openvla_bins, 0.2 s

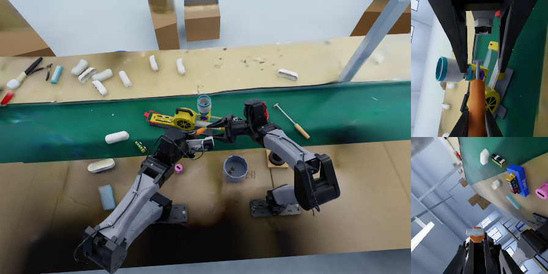R 22 -22 902, -96 9 28, 20 91 36, 38. L -41 -9 889, 44 -45 78, 20 89 40, 17. Camera 982, -2 -48 -88

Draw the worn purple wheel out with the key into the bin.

128 128 128 128 128 128 105 128 128 128 128 128 128 0
